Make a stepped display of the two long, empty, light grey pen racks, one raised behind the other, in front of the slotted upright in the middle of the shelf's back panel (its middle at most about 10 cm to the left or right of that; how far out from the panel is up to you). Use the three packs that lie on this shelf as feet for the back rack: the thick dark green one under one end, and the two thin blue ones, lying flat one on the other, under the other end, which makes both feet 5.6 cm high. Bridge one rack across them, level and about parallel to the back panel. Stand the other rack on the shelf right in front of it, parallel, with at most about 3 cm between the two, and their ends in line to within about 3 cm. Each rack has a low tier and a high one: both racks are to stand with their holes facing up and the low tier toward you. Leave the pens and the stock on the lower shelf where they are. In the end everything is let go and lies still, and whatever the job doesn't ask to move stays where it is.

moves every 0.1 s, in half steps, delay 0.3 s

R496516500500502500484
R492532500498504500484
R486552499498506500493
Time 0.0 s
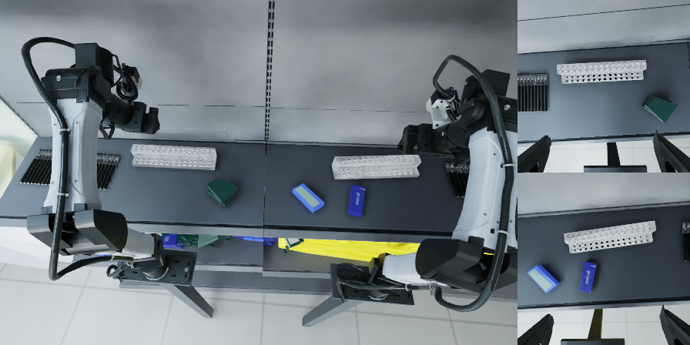C557 R604638358503589545600500493092 L428637372503588547600501491092

R478562497500510500500
R484540495500510498500
R486544495500512498500
R488552501502514498500
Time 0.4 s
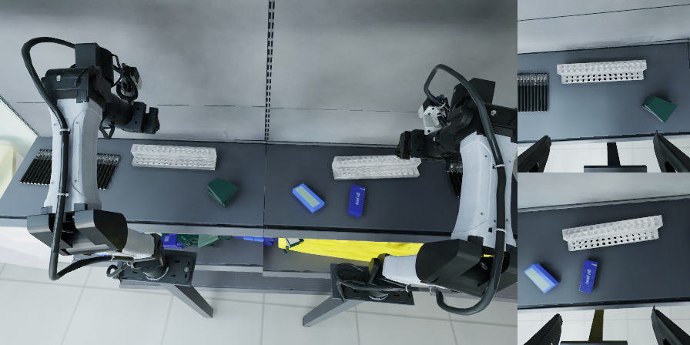C557 R602646358502591542600501493076 L428637372503588547600501491092

R486556495500512500500
R486560495498514500500
R484562499500514498500
R484556499500514498500
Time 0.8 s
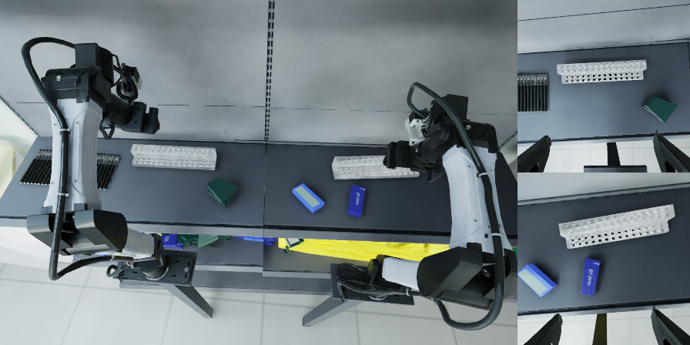C557 R599656358503591540600501490076 L428637372503588547600501491092

R484560497498516498500
R486562499500516498500
R488556499500516500500
R488560497500516500500
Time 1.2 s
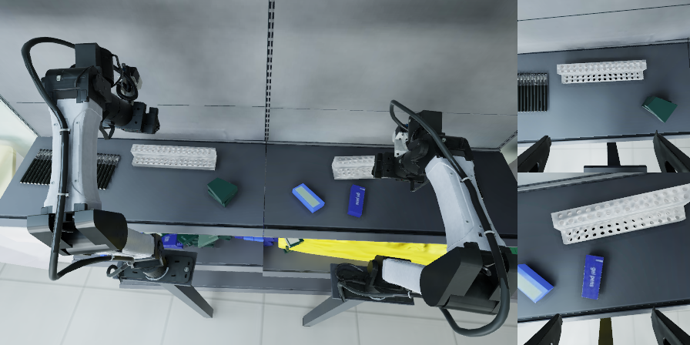C557 R595668357505593537599500487076 L428637372503588547600501491092

R484564501500516500500
R486560499498514498500
R488560499498514498500
R488560503498514498500
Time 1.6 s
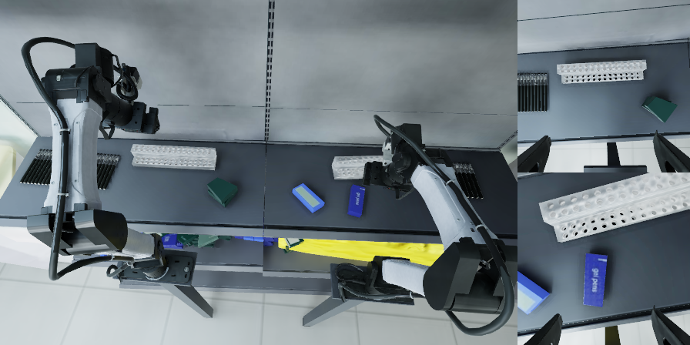C557 R592680357507593536598500482076 L428637372503588547600501491092

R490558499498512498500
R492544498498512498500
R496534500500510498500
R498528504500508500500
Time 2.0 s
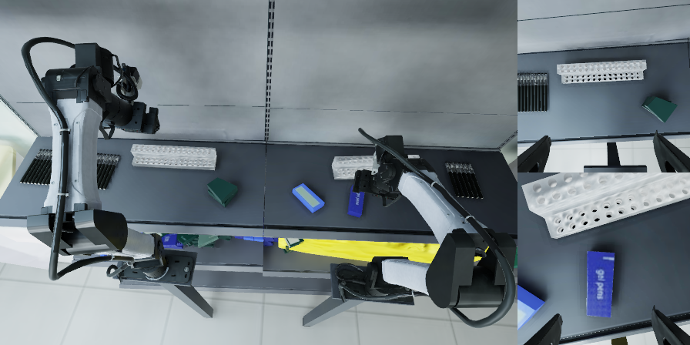C557 R589690357508594534598500478076 L428637372503588547600501491092

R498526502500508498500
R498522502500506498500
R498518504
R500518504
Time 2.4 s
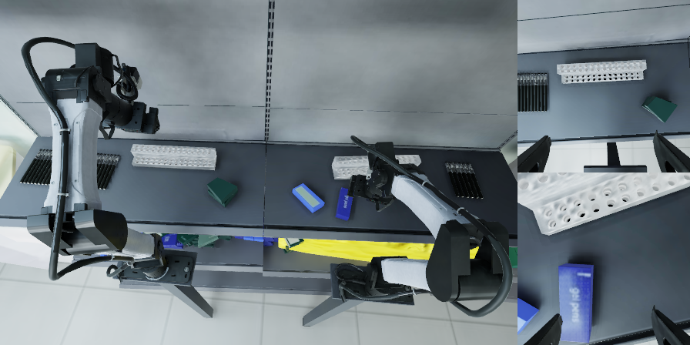C557 R588697357509594532597499475076 L428637372503588547600501491092

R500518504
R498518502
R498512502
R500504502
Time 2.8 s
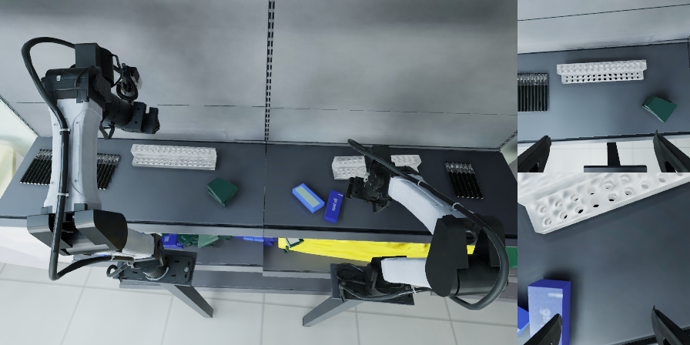C557 R588700357509594532597499474076 L428637372503588547600501491092

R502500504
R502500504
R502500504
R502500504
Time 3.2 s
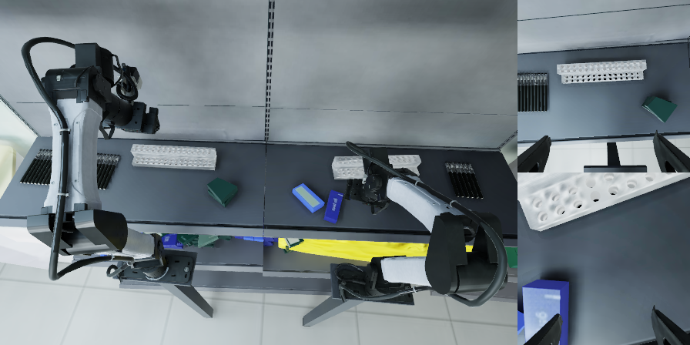C557 R587702356509595531597499474076 L428637372503588547600501491092

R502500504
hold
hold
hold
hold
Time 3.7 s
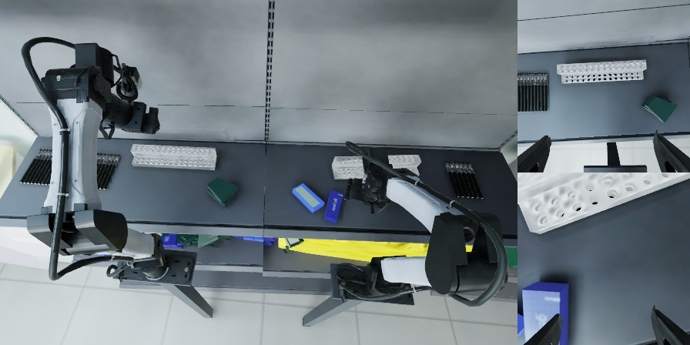C557 R588702357510594532596499473076 L428637372503588547600501491092

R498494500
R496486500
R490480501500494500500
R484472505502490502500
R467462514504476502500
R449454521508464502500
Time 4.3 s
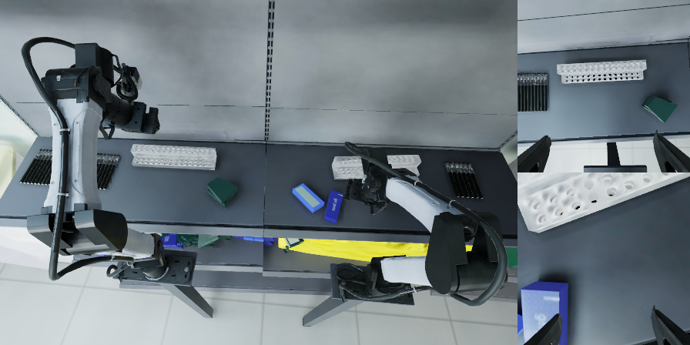C557 R587702356511595531596498473076 L428637372503588547600501491092

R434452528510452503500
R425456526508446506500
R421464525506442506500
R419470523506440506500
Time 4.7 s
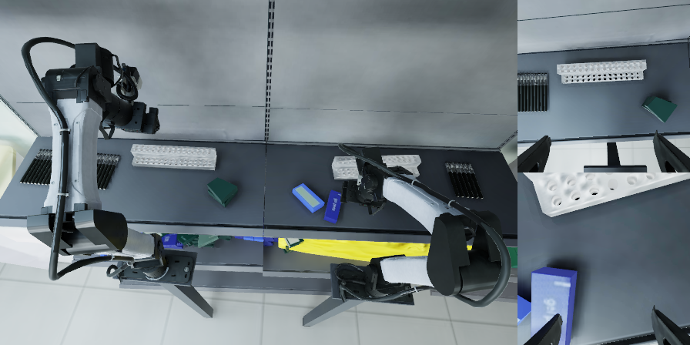C557 R583701355509595529599496484076 L428637372503588547600501491092

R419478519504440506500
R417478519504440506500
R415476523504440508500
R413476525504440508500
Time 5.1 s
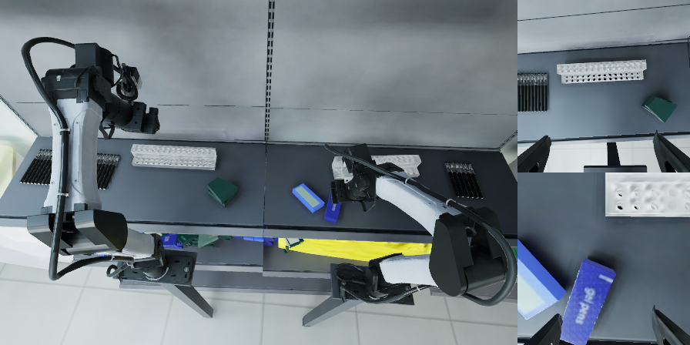C557 R572699356501595531599496510076 L428637372503588547600501491092

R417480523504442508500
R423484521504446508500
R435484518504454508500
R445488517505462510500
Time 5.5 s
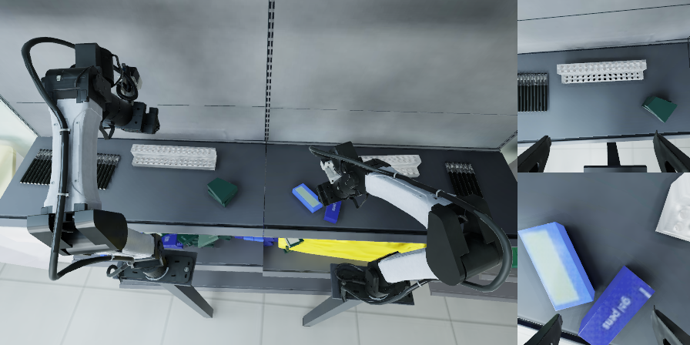C557 R561700357492596529593496538076 L428637372503588547600501491092

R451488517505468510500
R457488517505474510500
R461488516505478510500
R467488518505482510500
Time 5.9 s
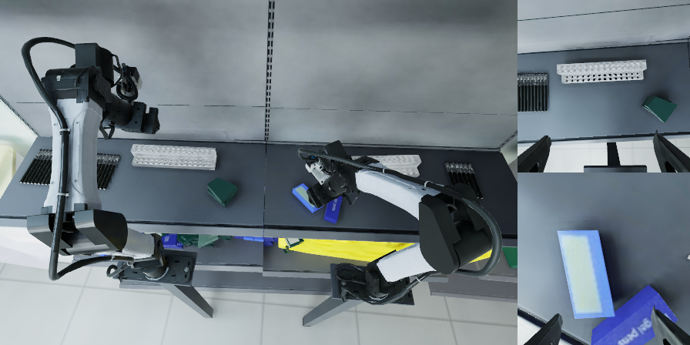C557 R554701358487596526583496555076 L428637372503588547600501491092

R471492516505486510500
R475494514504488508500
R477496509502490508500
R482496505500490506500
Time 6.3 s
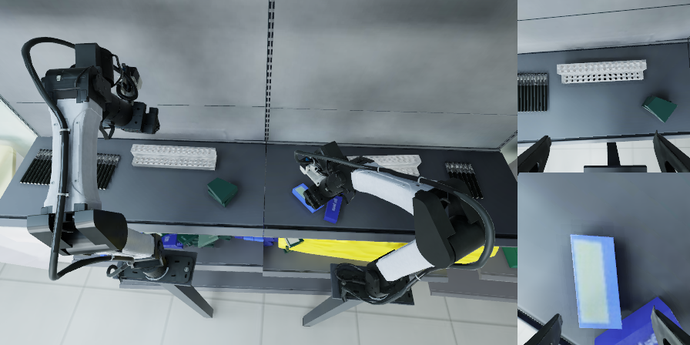C557 R552703358484596525579497561076 L428637372503588547600501491092

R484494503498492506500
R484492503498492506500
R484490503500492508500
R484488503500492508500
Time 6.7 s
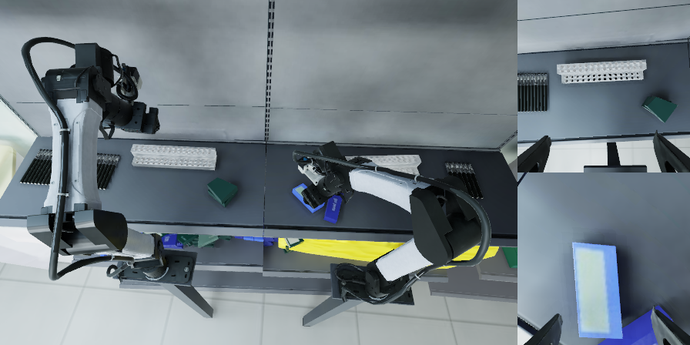C557 R550704360483595526578496563076 L428637372503588547600501491092

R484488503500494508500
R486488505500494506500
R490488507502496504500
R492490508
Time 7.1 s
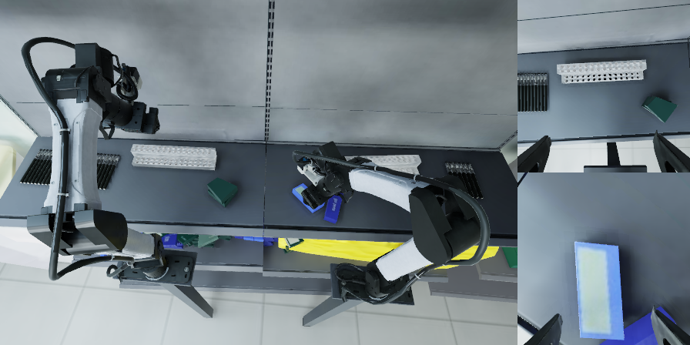C557 R550704359482595525577497564076 L428637372503588547600501491092

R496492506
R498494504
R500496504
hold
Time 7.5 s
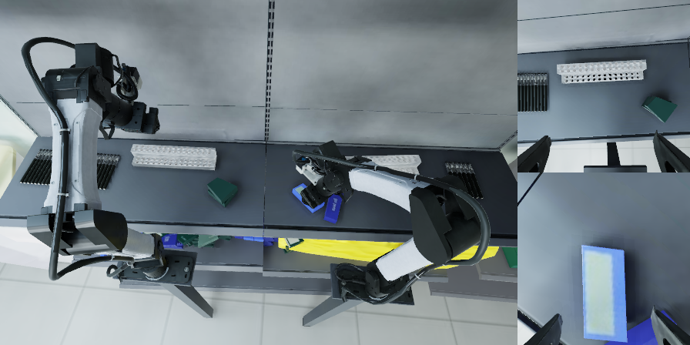C557 R549703359480595525576499565076 L428637372503588547600501491092

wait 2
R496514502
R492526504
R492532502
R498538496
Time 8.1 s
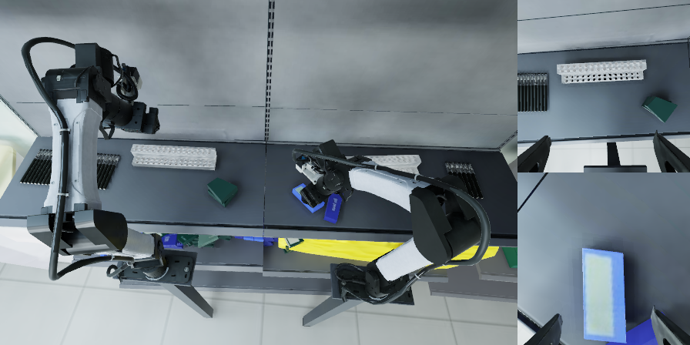C557 R548703360480594526576499566076 L428637372503588547600501491092

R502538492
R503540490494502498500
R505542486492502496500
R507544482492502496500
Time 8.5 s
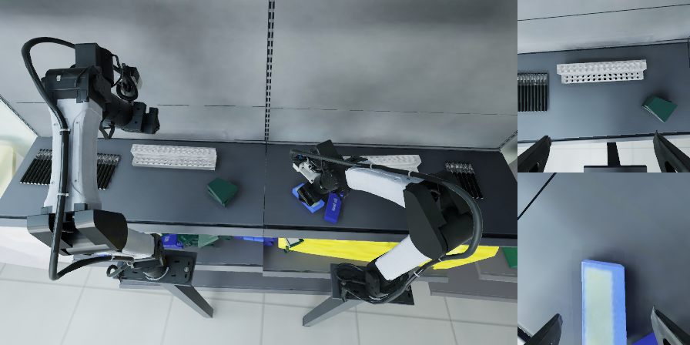C557 R546705363478593528575498566076 L428637372503588547600501491092

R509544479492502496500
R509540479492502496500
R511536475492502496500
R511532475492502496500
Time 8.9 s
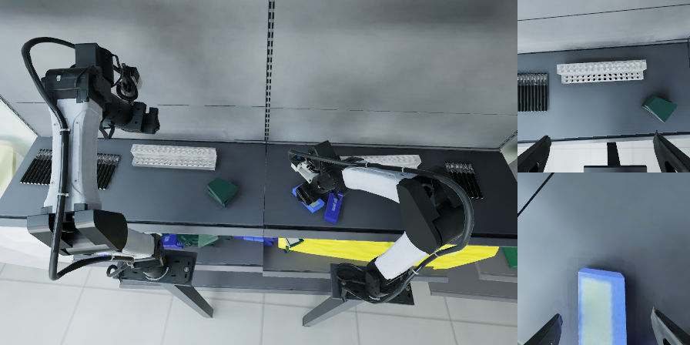C557 R545707364478593529575498566076 L428637372503588547600501491092

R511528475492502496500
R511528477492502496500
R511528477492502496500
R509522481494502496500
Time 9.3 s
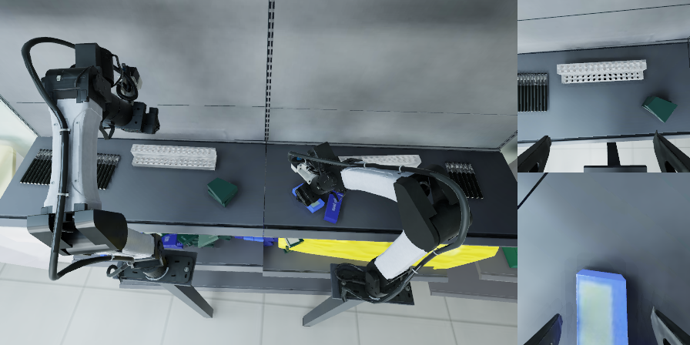C557 R545708365478593528575498566076 L428637372503588547600501491092

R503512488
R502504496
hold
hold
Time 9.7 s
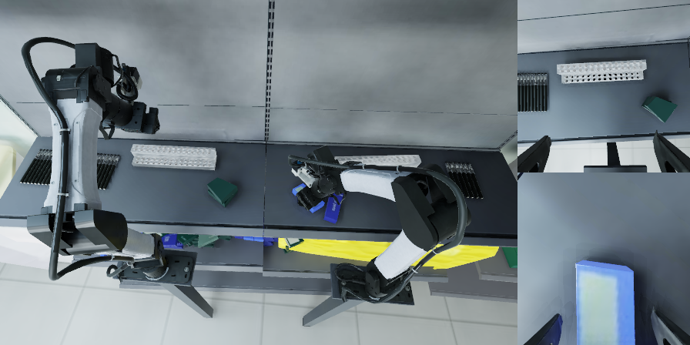C557 R546711362479594526575499566076 L428637372503588547600501491092

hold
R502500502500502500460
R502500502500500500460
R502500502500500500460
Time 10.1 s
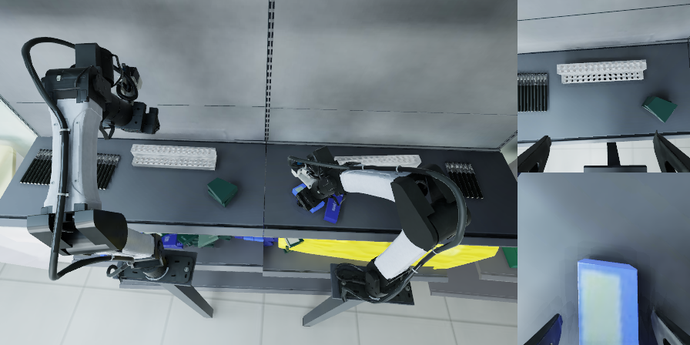C557 R546712361479594525575499566076 L428637372503588547600501491092

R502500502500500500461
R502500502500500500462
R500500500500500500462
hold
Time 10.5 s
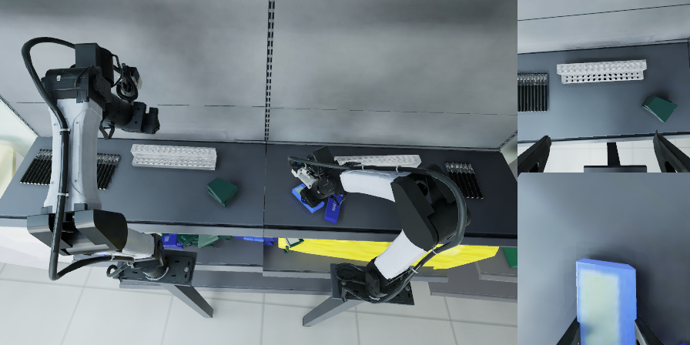C557 R546712361479594525575499566039 L428637372503588547600501491092

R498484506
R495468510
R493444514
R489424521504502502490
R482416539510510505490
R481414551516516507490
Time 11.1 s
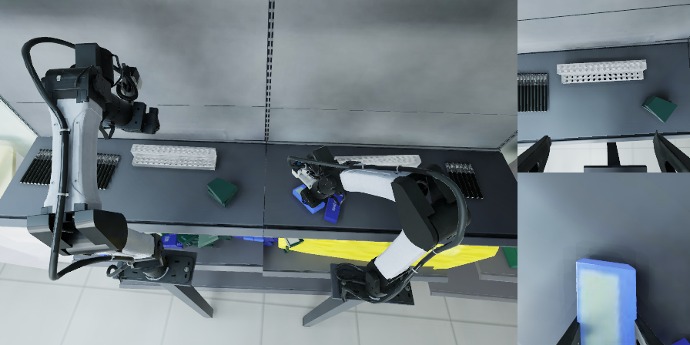C557 R547711360481596522575500566039 L428637372503588547600501491092

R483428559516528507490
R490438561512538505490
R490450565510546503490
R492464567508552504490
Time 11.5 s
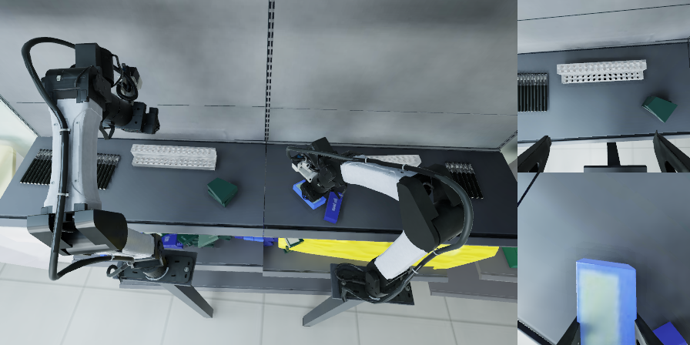C557 R546705362482596521578501562039 L428637372503588547600501491092

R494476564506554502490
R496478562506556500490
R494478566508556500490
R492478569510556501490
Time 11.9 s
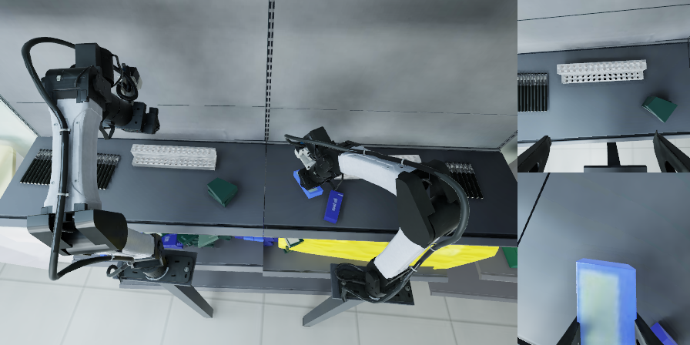C557 R545700370486595527589500545039 L428637372503588546600501491092

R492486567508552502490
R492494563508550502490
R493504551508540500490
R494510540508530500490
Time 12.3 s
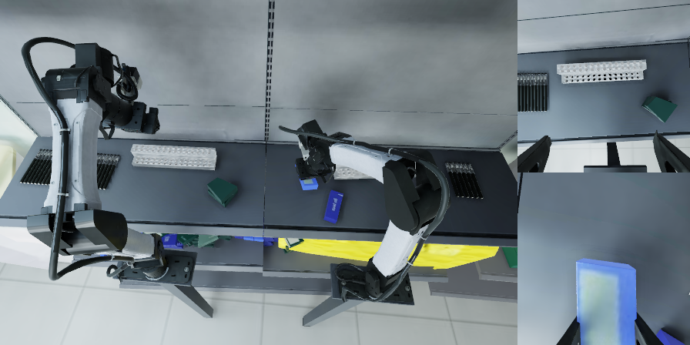C557 R545701378495595529598499520039 L428637372503588546600501491092

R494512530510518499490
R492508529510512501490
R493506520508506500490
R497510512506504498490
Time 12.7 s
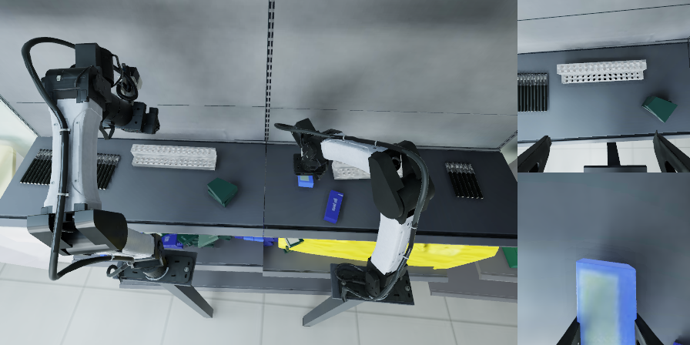C557 R545706383501596529600499502039 L428637372503588546600501491092

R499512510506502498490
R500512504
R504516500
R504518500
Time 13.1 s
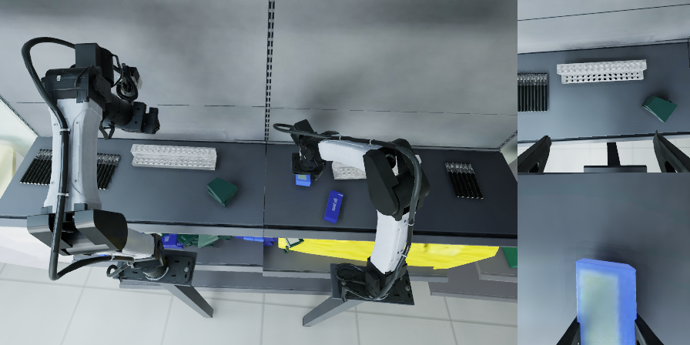C557 R543708386500595532600500499039 L428637372503588546600501491092

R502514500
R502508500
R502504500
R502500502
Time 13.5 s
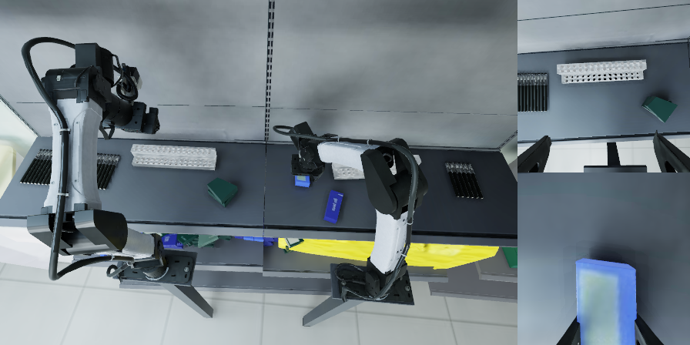C557 R543711386500594533600501499039 L428637372503588546600501491092

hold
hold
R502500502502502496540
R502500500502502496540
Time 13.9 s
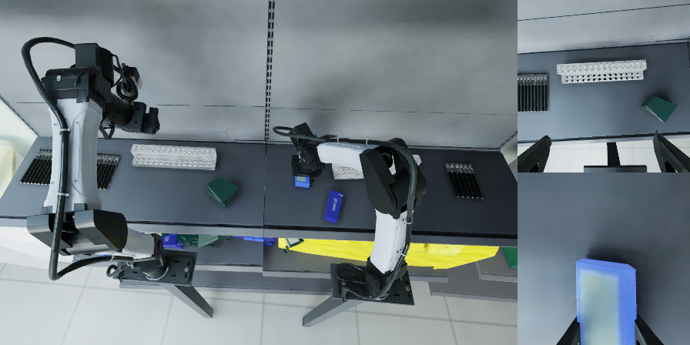C557 R543711386500594533600501499039 L428637372503588546600501491092

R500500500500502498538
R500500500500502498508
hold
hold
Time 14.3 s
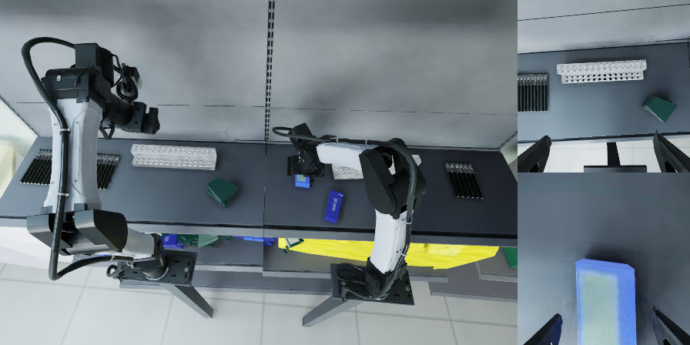C557 R544711386501594534600499498079 L428637372503588546600501491092

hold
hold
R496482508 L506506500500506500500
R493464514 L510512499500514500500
